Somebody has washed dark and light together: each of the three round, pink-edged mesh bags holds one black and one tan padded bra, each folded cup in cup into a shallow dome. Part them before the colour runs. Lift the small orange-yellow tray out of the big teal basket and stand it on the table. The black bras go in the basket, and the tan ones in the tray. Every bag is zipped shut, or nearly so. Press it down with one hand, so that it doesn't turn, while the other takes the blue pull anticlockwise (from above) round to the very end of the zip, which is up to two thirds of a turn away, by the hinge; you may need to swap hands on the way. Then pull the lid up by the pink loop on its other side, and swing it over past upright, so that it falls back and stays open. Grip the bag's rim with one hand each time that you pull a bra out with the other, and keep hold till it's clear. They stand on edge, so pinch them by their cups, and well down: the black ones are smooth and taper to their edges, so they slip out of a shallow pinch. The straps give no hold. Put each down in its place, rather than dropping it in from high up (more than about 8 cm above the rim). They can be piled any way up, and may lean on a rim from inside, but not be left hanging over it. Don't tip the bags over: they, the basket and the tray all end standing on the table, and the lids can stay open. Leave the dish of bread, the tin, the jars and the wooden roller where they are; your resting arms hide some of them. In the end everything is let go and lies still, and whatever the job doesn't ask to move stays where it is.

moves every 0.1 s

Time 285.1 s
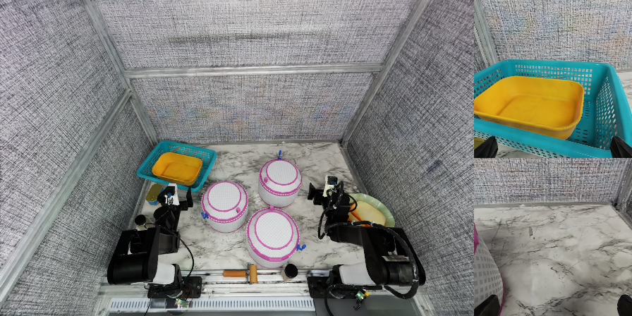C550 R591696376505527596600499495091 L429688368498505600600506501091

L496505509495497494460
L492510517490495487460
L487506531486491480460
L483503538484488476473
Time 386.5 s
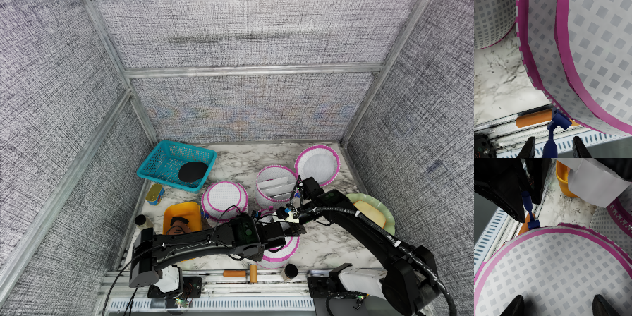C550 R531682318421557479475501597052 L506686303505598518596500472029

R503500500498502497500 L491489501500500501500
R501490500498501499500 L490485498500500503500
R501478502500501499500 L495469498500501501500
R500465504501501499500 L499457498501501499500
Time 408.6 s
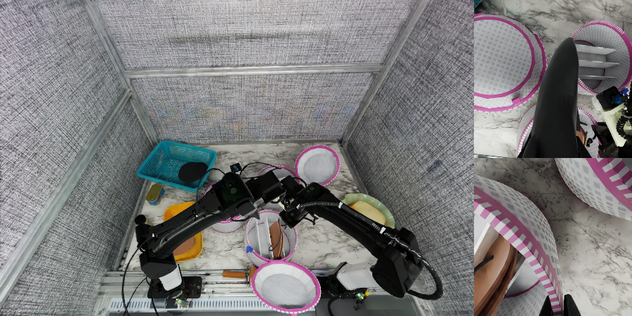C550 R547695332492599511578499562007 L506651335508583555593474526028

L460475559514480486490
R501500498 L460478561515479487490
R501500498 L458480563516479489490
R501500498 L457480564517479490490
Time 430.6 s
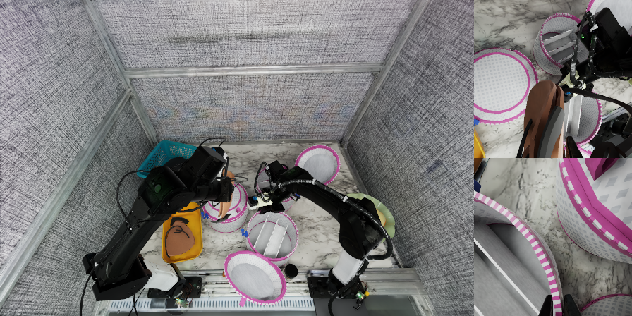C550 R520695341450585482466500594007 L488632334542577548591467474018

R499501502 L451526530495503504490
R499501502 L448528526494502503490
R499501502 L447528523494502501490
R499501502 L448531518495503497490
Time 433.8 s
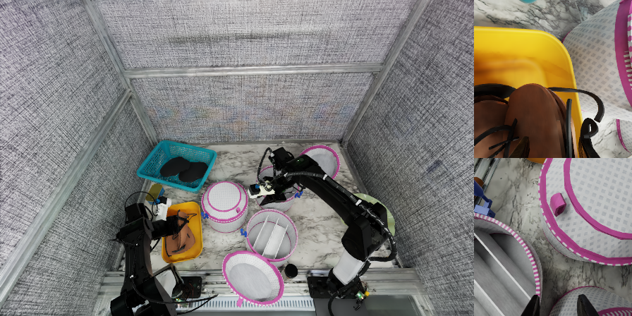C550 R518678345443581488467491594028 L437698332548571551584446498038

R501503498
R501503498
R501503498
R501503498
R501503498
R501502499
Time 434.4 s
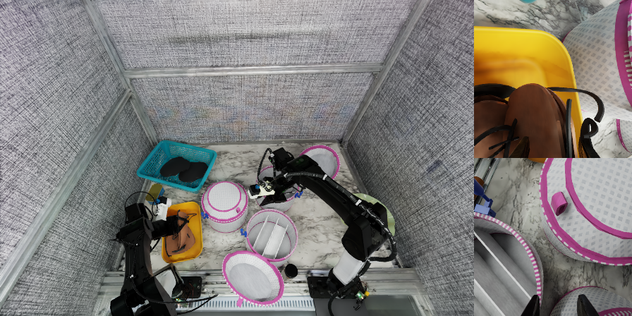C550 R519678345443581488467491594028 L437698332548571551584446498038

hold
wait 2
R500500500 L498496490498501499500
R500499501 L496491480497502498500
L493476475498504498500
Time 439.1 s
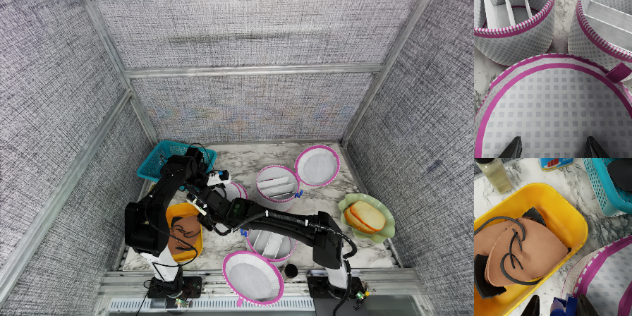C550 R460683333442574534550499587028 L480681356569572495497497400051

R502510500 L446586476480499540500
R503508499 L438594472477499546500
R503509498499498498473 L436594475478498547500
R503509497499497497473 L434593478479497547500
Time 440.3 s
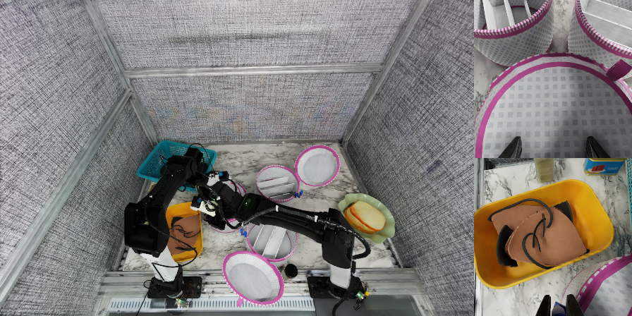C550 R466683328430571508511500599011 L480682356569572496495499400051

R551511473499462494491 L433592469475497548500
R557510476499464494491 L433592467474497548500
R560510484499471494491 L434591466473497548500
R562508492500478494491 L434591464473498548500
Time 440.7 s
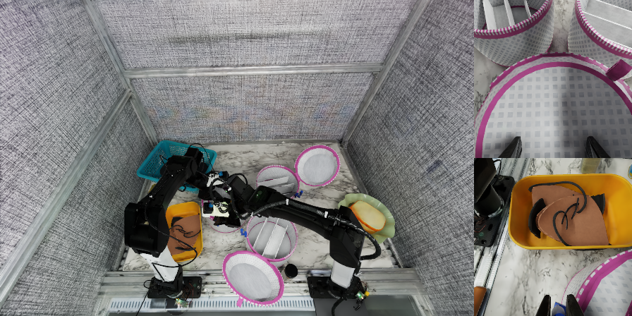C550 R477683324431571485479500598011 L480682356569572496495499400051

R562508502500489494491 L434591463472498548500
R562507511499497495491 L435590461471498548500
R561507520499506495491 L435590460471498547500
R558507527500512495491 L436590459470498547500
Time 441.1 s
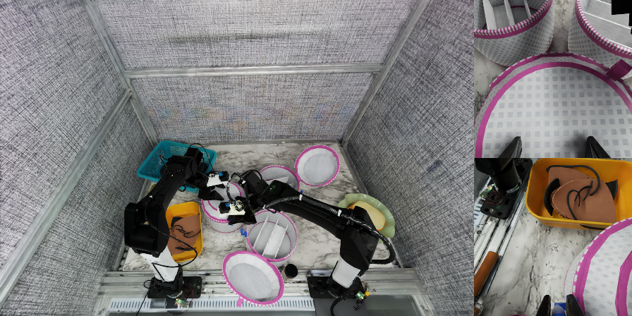C550 R490683326432571480471500596011 L480682356569572496495499400051

R553506535499517495491 L437589458470499547500
R548506541499520495491 L438589457470499546500
R542506547500522496491 L438588457469499546500
R536506551501523497491 L438588456469499546500
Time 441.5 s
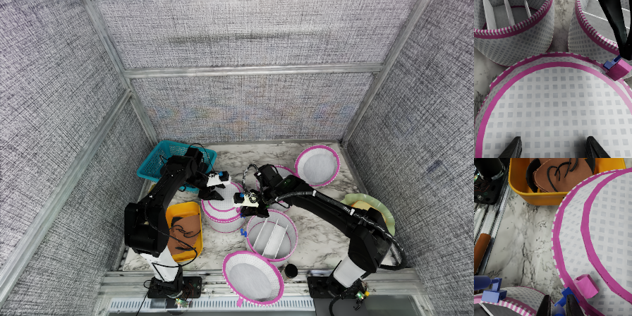C550 R503683335432572487484502599011 L480682356569572496495499400051

R529505555501524497491 L439588456469499545500
R522505556501524497491 L440588456469499545500
R512505556501521498491 L441588457469499545500
R506505555501519498491 L441587457469499544500
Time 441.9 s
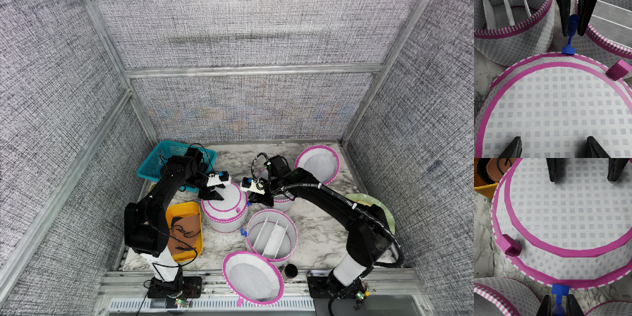C550 R509683351432573503506502600011 L480682356569572496495499400051

R498506553501516499491 L442587457470499544500
R494507549500515499491 L443587458470499543500
R489507545500512498491 L444587459471499543500
R485507542500511498491 L445587460471499543500
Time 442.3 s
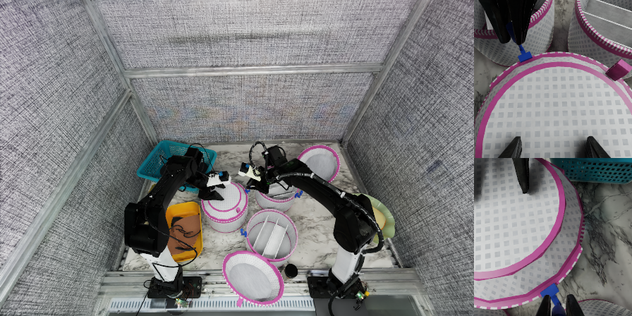C550 R506683367434574513520501598011 L480682356569572496495499400051

R480508537499510498491 L445588461471499542500
R477509533499509498491 L446588463472499542500
R474509529498508498491 L446588464473499542500
R471509525498508498491 L446588465473498542500
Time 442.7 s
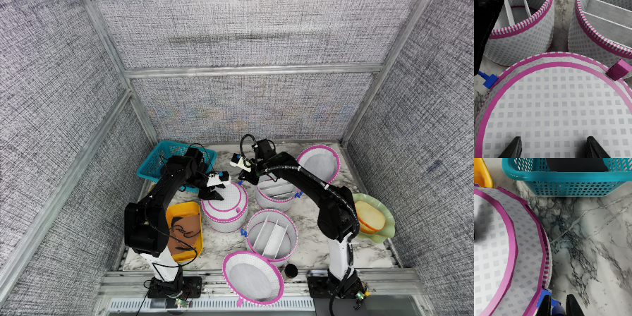C550 R496683378434573519528500596011 L480682356569572496495499400051

R471510519498507498491 L447588467474498542500
R471510515498507497491 L447588468474498541500
R474510510498505498491 L447588469475498541500
R476510507498504498491 L447588469475498541500
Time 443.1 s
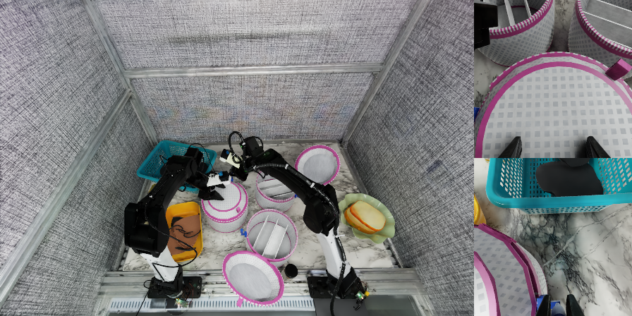C550 R487683382436574522533500594011 L480682356569572496495499400051

R484509504499502498491 L449587470475498540500
R483508503 L451587469475498538500
R492508501501500502521 L465565479481497527500
R501508499501499503521 L479544489487496515500
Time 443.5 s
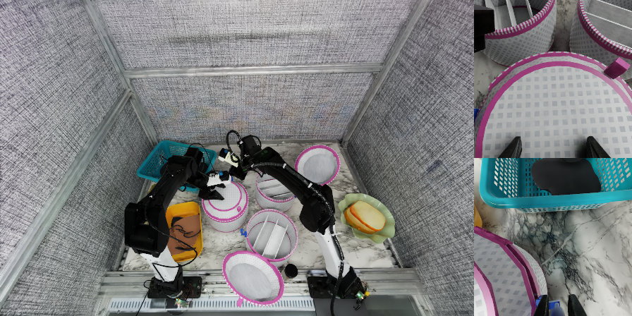C550 R486684383438575523535499594022 L480682356569572497496500400051

R504509497500499502517 L487528493491496509500
R510504493 L495514497494497502500
R510485493500499502500 L497503497495497500500
R513480489498499500500 L500490497496498498500
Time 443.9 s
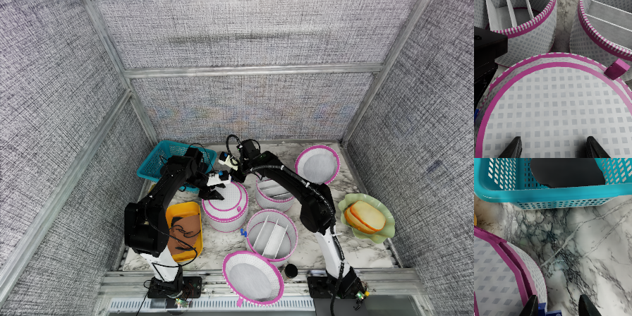C550 R486689383439575523535500594030 L480681356570571496496499400051

R514464489499499501500 L500477499498498498500
R514447491500499502500 L501465502500498498500
R513449492501499503500 L500472501
R511461492501499503500 L499485496497499498500
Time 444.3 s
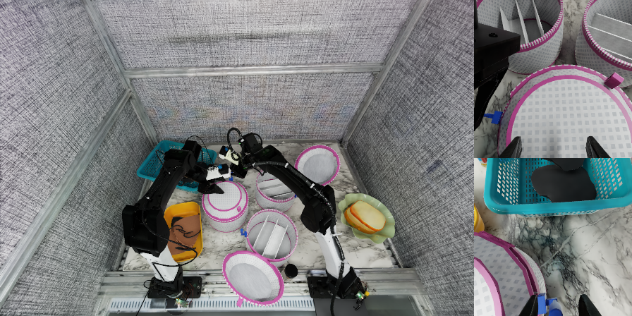C550 R487678384437574525535498594030 L481673359571571500497503400051

R511484489 L498499492494499499500
R509493489497498499500 L498501493495499499500
R509493490497498500500 L499500496496499498500
R508492491 L499500497497499498500
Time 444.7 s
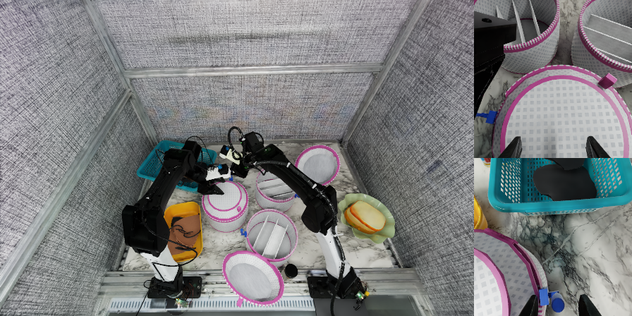C550 R488678382438575523535500594030 L481673357571571498497500400051

R506491493 L500500497497499498500
R505491494 L500501498
R503493495
R501498497 L499502499
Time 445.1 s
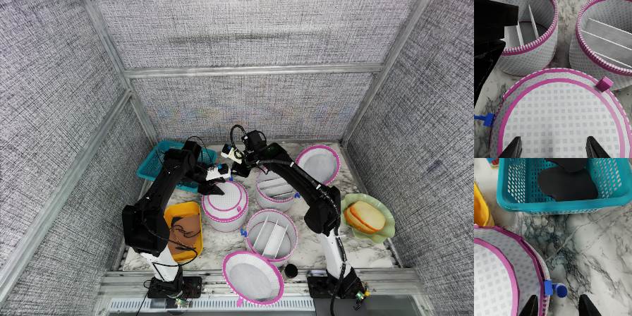C550 R489674381437574523534500594030 L481672357572570497497499400051

R500503499 L499502499
R500505501 L499502500
R500504501
R499502502
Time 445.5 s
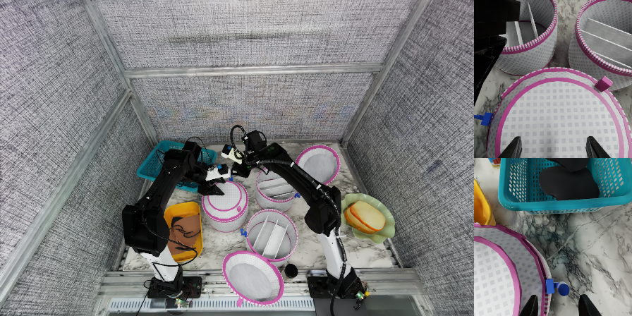C550 R489675380437574522534501594030 L481673356572570497497498400051

R499502502
R499502502
R499502502
R499502502
R499502502
R499502502
R499502502
R499502502
R499502502
R499502501
R499501501
R501498498505498499470 L496498494501496504476
R502494495510496498470 L492497489501491508476
R506492486516493497489 L487489477506484511487
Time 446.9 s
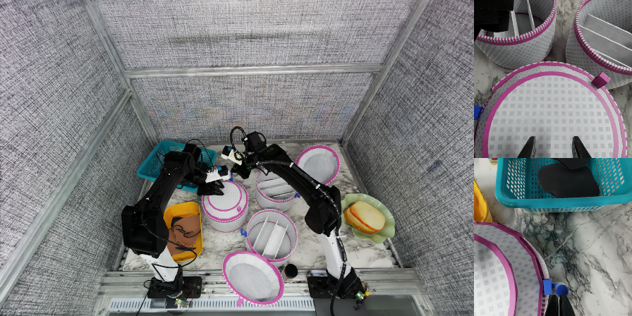C550 R490678380438575522532498595000 L480675354569572497503493400028

R511482478522491497500 L484476470512480513500
R513467466530488499500 L482467462519475511500
R512458461537486500500 L482465461522471509500
R514459457541485501500 L484472465521467502500
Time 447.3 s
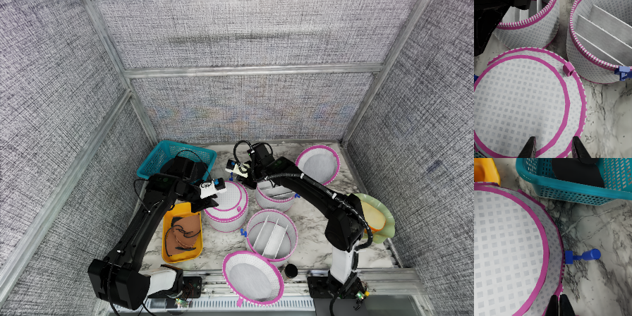C550 R496677370439574529522481596000 L476668340561577517520506402028

R516463458543485501500 L486474473521465496500
R519469457545486502500 L496481490514465490500
R521470456546487503500 L505485503509466485500
R519470455546488505500 L521493520501470485500
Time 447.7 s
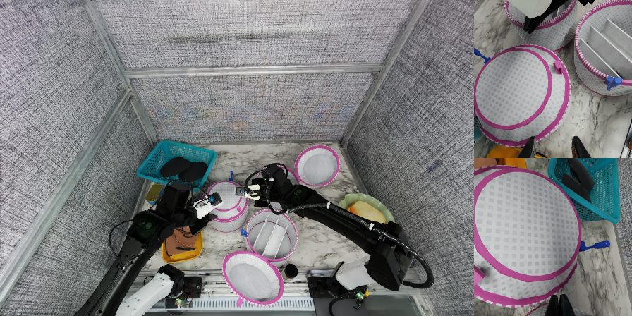C550 R505673351432559544504443582000 L476665326556570544548515414028

R517466456546489507500 L533502529496472487500
R513467461541491509500 L540505534495476490500
R511470466536492509500 L542507536496478491500
R509475472529494508500 L537506532498481493500
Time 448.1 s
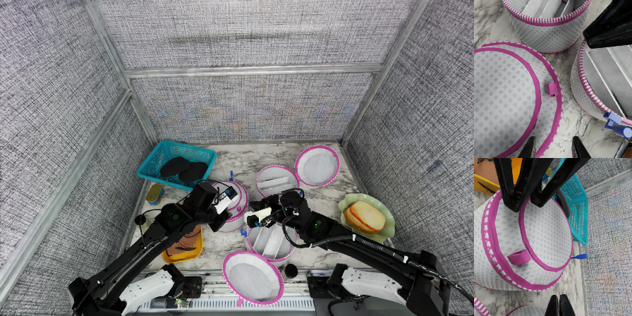C550 R510668337423537551499419558000 L489674332551576541562500422028

R508482475523496507500 L533503527501484494500
R506486484515498506500 L522493521505488494500
R504489493510500505500 L513485518507491494500
R503490499506501504500 L506479516509493494500
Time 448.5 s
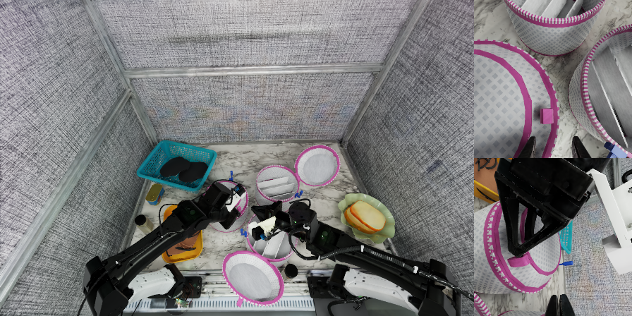C550 R511665332419527552501412547000 L494679335548577541569496428028

R503494499504501503500 L505479513509495495500
R503497498503501502500 L504480512509497495500
R504497498503501502500 L504480511509497496500
R503497498502501502500 L504481509508498496500
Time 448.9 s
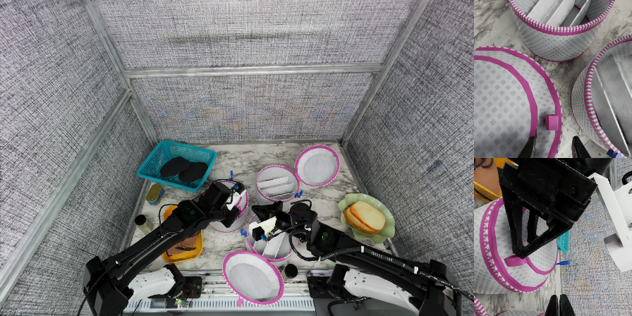C550 R511665332419525553502411545000 L495677337548575545571497430028

R502496499 L503484506506499497500
R500497499 L502487504505500497500
L501492502503500498500
L500497500
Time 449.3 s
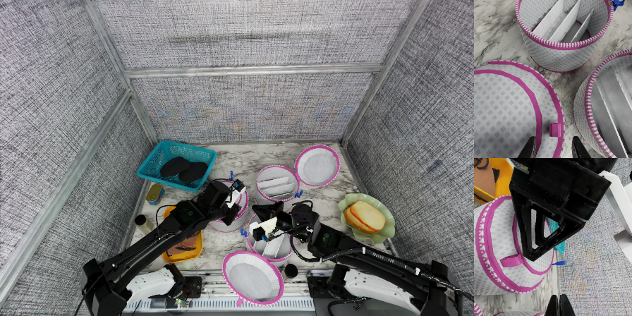C550 R511664332419523554503410543000 L495673338550571550572498430028

R500502500
L500502499
L500502499
L500502499
L500502499
L500502499
L500502499
L500502499
L500502499
L500502499
L500502499
L500502499
L500502499
L500502499
R501502503495503503500 L502500500
R502503505489505507500 L503498501501501500500
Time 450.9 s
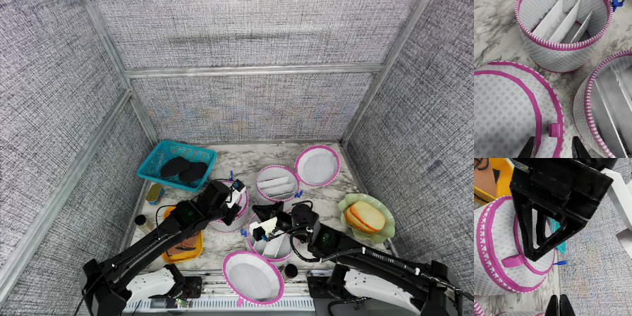C550 R511664332419523554505411546000 L496673338550571549572499430028

R501502507491505507500 L507509505
R499502509496503506500 L509519508
R498503508499502503500 L509527508
R499503507 L506532505499500501500
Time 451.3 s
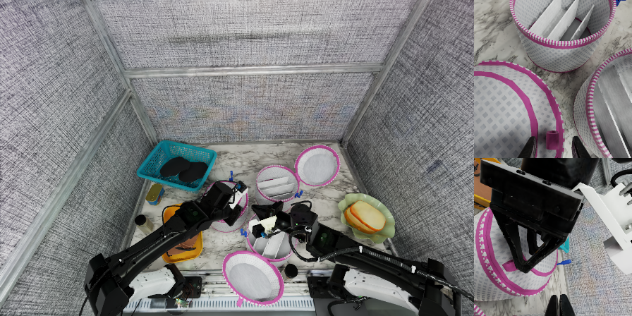C550 R511665333419522555510414550000 L497679339549572548571499430028

R500500505 L504522504
R500499504 L503511504
R500500503 L502506502501500499492
R500502503 L500507501500500500492
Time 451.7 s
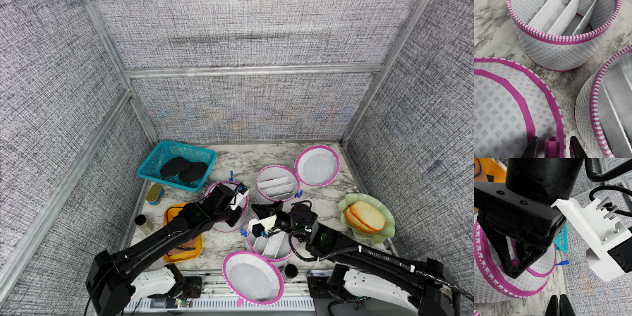C550 R510664333419521555511414550000 L498681340550572549571499430022

R501502503 L500506501
R501502502 L500507501
R501501502 L500506501
L499506501
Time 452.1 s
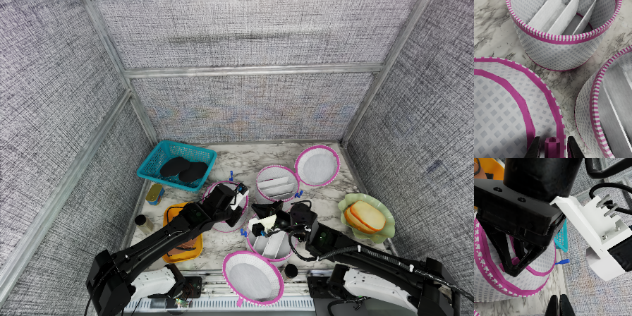C550 R511665334420521556511414550000 L498682340549572549571499430020

L499505501500500500480
L499504501500500500480
L500502501500500500489
L500502500500500500489
L500502500500500500489
hold
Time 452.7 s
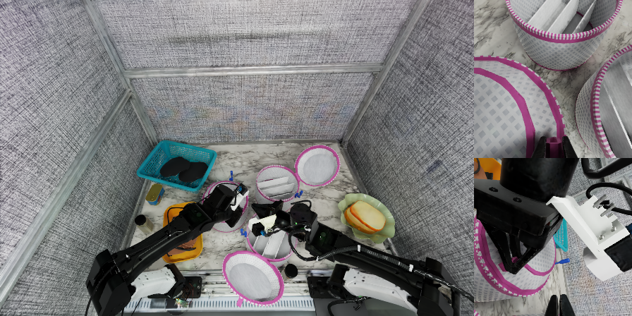C550 R511665334420522556511414550000 L498683340549572549571499430011

L500502500
L500502500
L500502500
L499502500
L499502500
L499502500
L500502500
R498498501501500501500 L500496497496501497490
R497495502502499502500 L500490495492502494490
R495493504504499503500 L499477495487503488490
R494491505506499504500 L499465494483504484490
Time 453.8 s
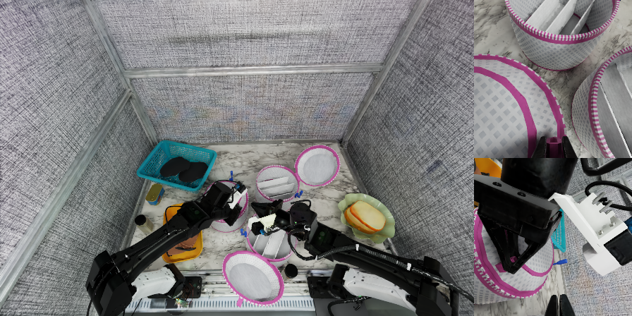C550 R510664335420519556513414548000 L497680341554572544570490430011

R491489507508498505500 L496453497480504480490
R489487508510497505500 L494449499477504478490
R487488511513496505500 L491448502475504476490
R485488513515496506500 L488448504474504476490
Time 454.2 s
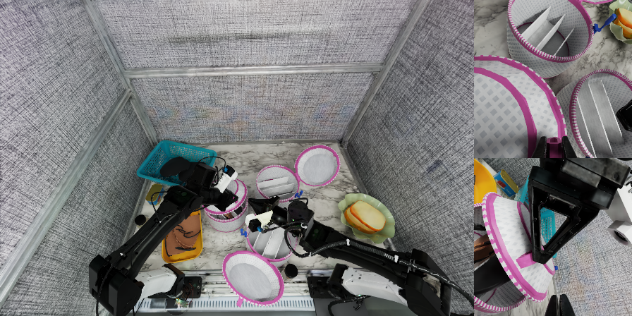C550 R507663339418512557516411542000 L493667345569566530566462435011

R483490516517496505500 L484450510475504476490
R481490518518496505500 L481452516476502476490
R475495525518496504500 L485465513484502482490
R470496532519496503500 L490477507491502489490
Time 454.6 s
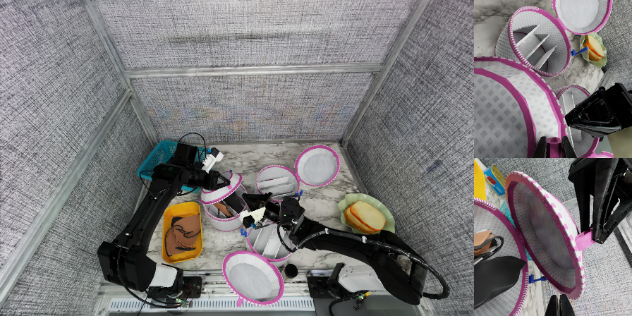C550 R501668347417505556516407533000 L487655353581555519556436448011

R466494537519496503500 L496486499497503494490
R466489537519497505500 L498489498500502497490
R470485531518497506500 L500491497
R473487527516498505500 L500491497
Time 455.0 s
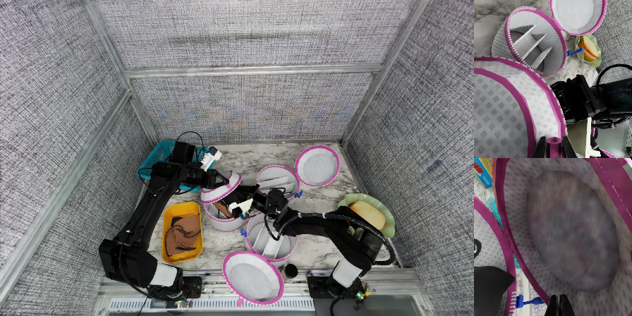C550 R490672359416498554516404521000 L486654353582554518554434448011

R482487517512498504500 L500491498
R488488510509499503500 L500491498
R494489503506499502500 L500492495499502498520
R495491501504499501500 L501494493499503498520
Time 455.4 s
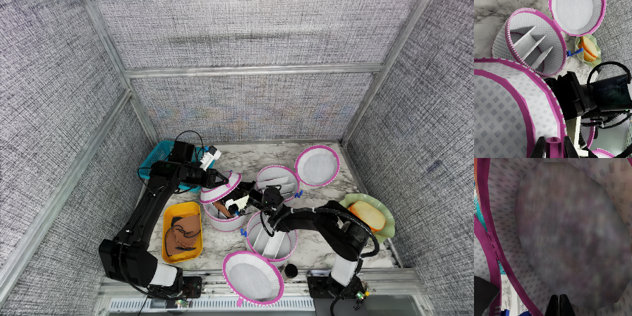C550 R488671362416492554519403515000 L486653353583553518554434447021

R496495501502498500500 L492491489497503499516
R496498502500498500500 L481491487496502500500
R488498511495499500500 L473478484499501500500
R481498520490500500500 L472470479502502499500
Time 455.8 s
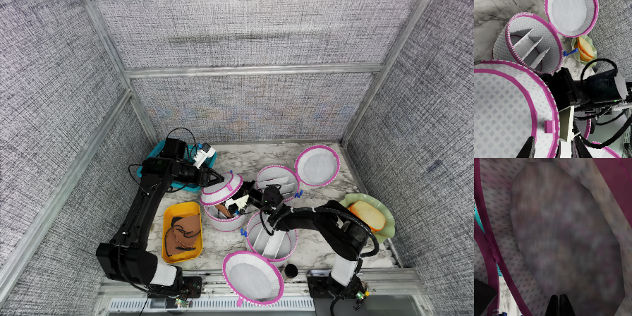C550 R487670362415492553519403515000 L481649352583552518553434446029

R468499533482502500500 L478465476505503499500
R461505540475504498500 L483465474507503499500
R459515543472505496500 L489472475506503499500
R461524543470507494500 L491477477505503499500
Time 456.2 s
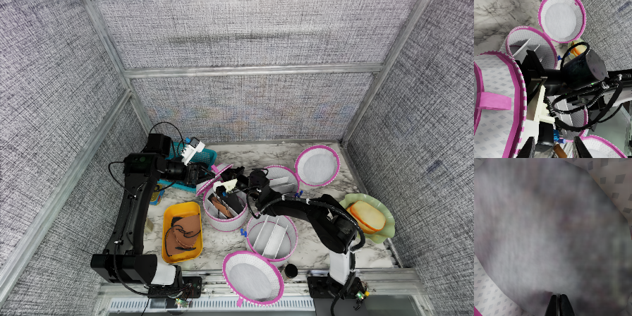C550 R474664376417497555523407530000 L474636348584549523551440438029

R465529536473506493500 L493482482504502499500
R467529530476506493500 L494486486503501499500
R478526516483504494500 L497492488
R488522505488502495500 L499495489
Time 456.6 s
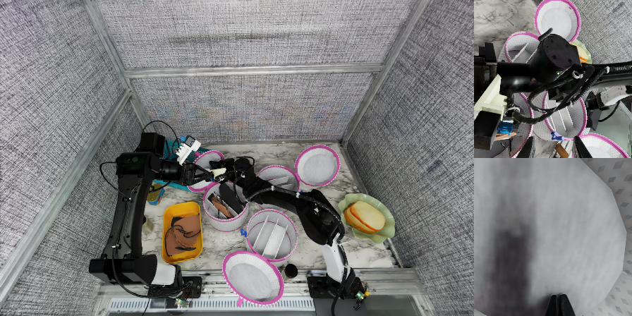C550 R466667385420510559522413545000 L472633346585548524551443435029

R495519498492501496500 L500496490
R495513498495500497500 L500496491
R495509498496500498500 L500496491
R495508498497500498500 L500497492
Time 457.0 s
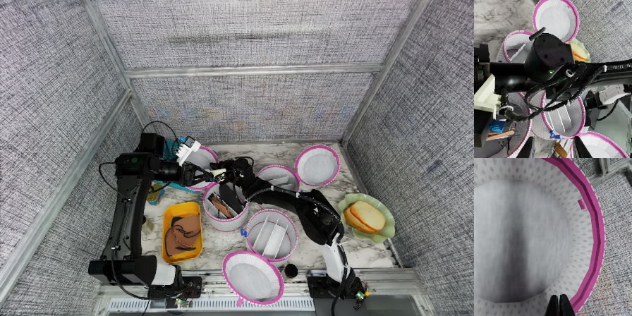C550 R466670385421515559520415549000 L472632345585548524550443435029

R495506498 L500498495
R496503499 L500500498
R497500499
R499498501 L500502501
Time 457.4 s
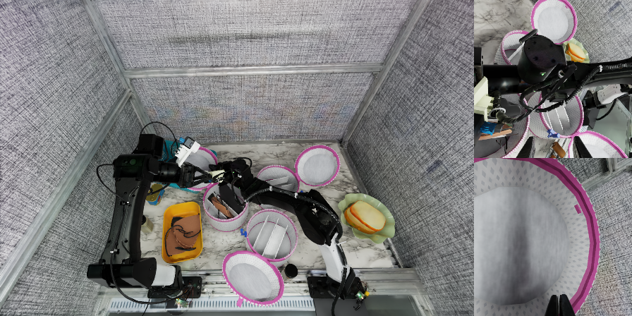C550 R465671385421517558519416550000 L473631344585547524550443435029

R500498501 L500502502
L500502501
L500502501
L500502501
L500502501
L500502501
L500502501
L500502501
L500501501
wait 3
